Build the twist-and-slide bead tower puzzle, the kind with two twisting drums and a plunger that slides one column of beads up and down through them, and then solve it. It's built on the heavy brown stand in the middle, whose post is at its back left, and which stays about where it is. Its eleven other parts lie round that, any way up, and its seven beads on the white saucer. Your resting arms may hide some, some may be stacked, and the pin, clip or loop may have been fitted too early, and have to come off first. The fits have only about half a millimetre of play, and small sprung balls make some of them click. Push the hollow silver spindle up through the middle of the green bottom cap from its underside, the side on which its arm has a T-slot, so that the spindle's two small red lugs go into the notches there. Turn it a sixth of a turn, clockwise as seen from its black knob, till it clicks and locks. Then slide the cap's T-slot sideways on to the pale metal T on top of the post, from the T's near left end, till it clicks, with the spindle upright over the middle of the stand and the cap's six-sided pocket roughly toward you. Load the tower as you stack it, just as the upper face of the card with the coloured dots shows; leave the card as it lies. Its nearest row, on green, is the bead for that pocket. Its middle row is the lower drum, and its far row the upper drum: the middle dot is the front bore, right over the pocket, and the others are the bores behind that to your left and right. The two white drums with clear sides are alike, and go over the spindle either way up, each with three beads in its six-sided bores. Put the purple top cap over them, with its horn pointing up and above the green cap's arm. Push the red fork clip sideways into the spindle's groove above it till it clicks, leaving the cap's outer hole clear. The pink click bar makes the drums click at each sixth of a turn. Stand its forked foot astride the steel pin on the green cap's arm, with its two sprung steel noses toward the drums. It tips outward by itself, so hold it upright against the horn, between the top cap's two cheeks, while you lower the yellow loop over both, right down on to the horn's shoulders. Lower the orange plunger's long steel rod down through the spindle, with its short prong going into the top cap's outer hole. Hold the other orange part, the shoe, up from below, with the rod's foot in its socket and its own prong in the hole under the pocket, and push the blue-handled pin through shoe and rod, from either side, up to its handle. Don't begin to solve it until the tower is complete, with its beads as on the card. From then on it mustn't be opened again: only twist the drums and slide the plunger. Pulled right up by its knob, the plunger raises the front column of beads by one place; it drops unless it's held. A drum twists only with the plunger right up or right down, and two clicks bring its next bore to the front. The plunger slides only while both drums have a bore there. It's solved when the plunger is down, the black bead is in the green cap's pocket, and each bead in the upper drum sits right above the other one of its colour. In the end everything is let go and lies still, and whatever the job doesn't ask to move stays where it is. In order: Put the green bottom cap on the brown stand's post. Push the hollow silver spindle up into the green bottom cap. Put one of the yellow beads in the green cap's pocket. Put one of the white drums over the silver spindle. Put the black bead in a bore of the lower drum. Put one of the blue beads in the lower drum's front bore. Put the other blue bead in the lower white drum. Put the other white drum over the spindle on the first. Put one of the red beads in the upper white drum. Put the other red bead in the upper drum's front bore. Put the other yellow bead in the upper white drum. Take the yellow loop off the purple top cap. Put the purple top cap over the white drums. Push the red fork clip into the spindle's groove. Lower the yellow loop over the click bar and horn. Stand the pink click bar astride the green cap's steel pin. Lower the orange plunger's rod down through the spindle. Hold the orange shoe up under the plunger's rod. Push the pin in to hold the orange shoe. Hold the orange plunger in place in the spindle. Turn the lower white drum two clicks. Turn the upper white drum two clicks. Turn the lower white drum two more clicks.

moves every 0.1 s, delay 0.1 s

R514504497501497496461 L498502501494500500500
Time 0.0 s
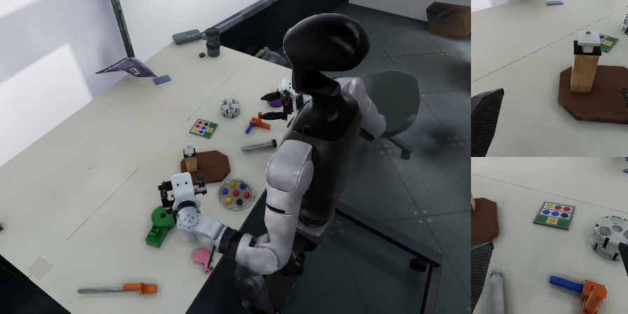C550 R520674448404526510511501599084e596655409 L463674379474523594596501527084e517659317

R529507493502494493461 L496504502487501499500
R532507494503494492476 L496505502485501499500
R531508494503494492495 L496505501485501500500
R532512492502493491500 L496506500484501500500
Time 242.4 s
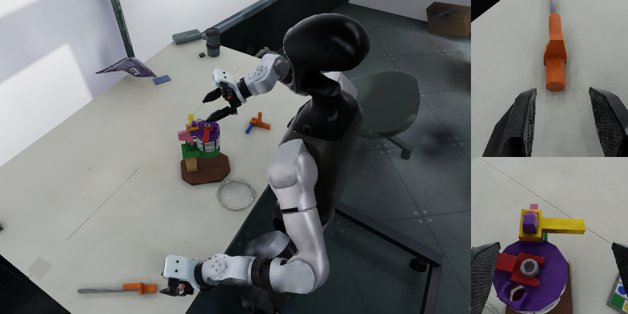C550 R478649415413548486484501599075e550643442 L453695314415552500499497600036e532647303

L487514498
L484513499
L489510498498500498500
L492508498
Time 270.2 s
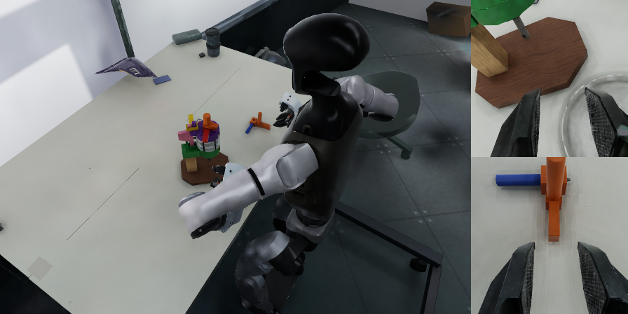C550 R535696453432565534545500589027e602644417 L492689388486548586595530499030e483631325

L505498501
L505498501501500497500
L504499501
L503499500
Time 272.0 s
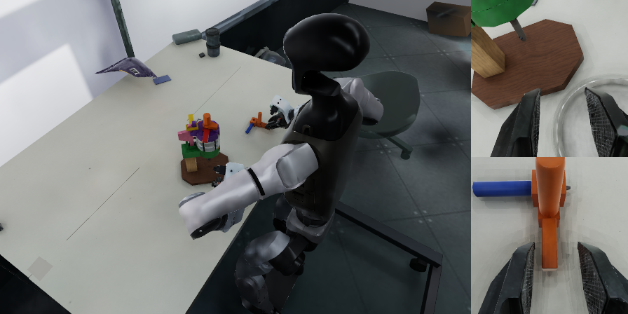C550 R529703457433565536546499589027e594651420 L493689389486548587596528499030e483631325

R493506501
R494505501
R495503500
R497502499
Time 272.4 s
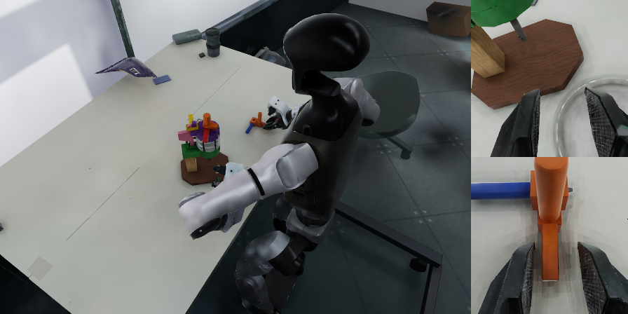C550 R527704458433565536546499589027e593653421 L493689389486548587596528499030e483631325

R497500499
R497500499
R497499499500499501473
R497499499500499501473
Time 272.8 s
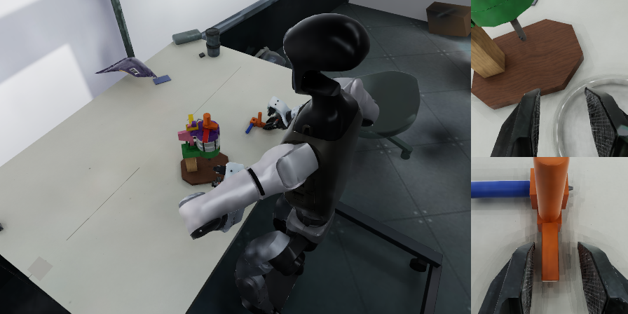C550 R527705458433565536546499589020e592653421 L493689389486548587596528499030e483631325

R498499499500499501488
R498500499500500501491
R499500500500500500491
R500500500500500500491
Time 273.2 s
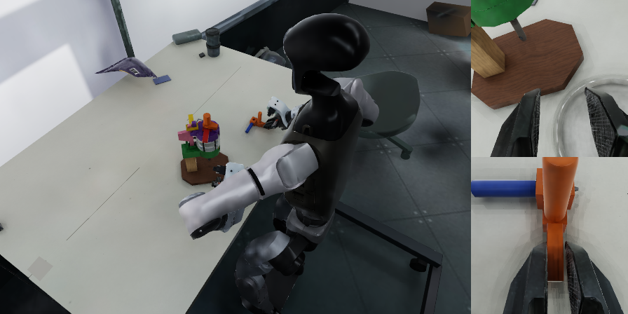C550 R526705458432565535546500589010e592653421 L493689389486548587596528499030e483631325

hold
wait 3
R500485499
R498470497499499500491
R487472485497495500491
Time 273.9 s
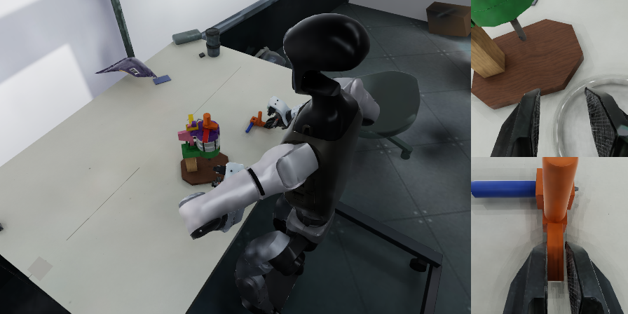C550 R527704457433565535545499589010e593653421 L493689389486548587596528499030e483631325

R477483473496492500491
R473493467496491499491
R483497476497494499491
R484499474497494500491
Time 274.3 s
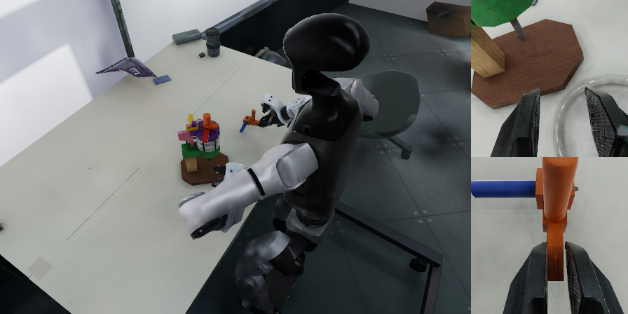C550 R520696450430566527537502593010e592651424 L493689389486548587596528499030e483631325

R481498470498492500491
R475496464498490500491
R484498474499493500491
R486500472499493500491
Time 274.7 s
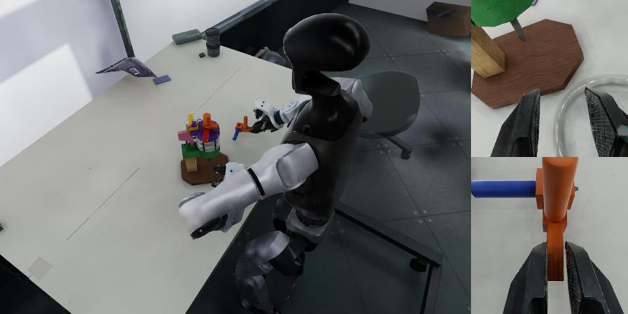C550 R513695441428567520529503596010e588654424 L493689389486548587596528499030e483631325

R484499467499492501491
R479497461500490501491
R486498473500493501491
R489500472501493501491
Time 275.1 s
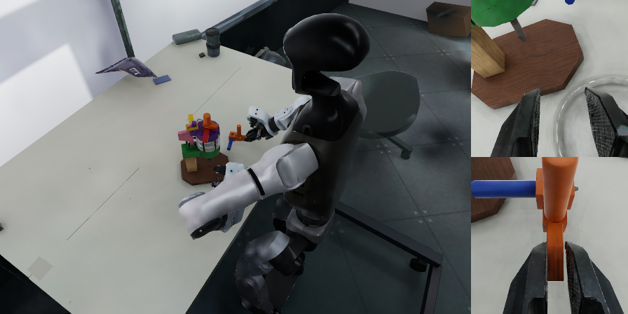C550 R508695432427567513522504597010e585656424 L493689389486548587596528499030e483631325

R488501466501492501491
R485499460501490502491
R489499470501492502491
R494501474501493501491
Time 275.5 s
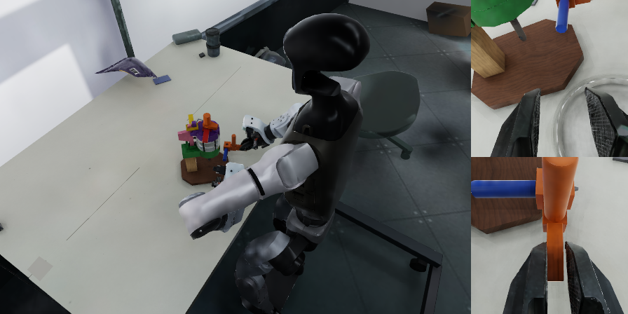C550 R503695421425566507512503599010e581659422 L493689389486548587596528499030e483631325

R495501476501494501491
R495500476501494502491
R495500479501495502491
R495499482500495502491
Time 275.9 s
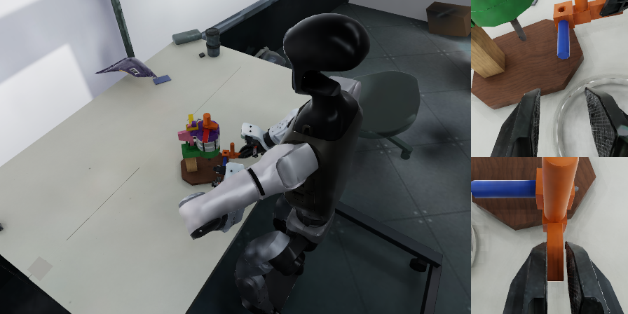C550 R503697414425566503506502600010e580661421 L493689389486548587596528499030e483631325

R495498484500496502491
R497499486500497502491
R496499486500497502491
R496499487500497502491
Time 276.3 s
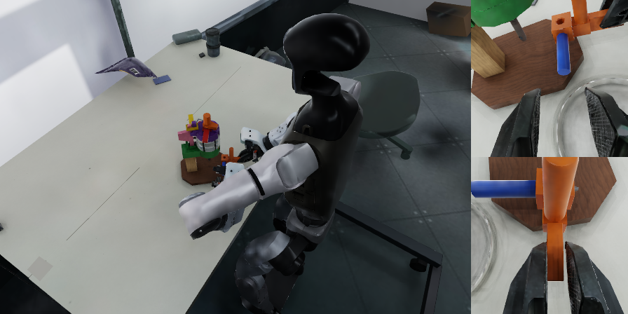C550 R502697410424565501502501600010e579661420 L493689389486548587596528499030e483631325

R497499486500497501491
R497498490
R497497493
R498498495
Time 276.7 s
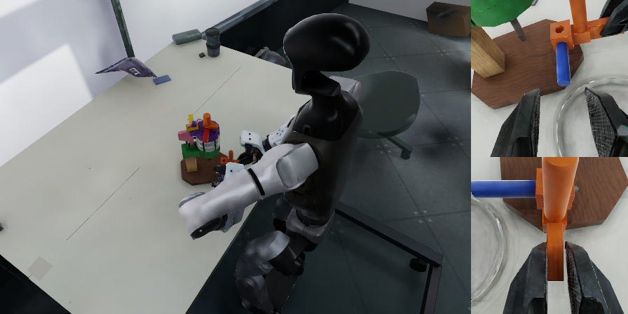C550 R501697407424564500501500600010e578662419 L493689389486548587596528499030e483631325

R498498495
R498497495
R498497495
R498497496
R498498497
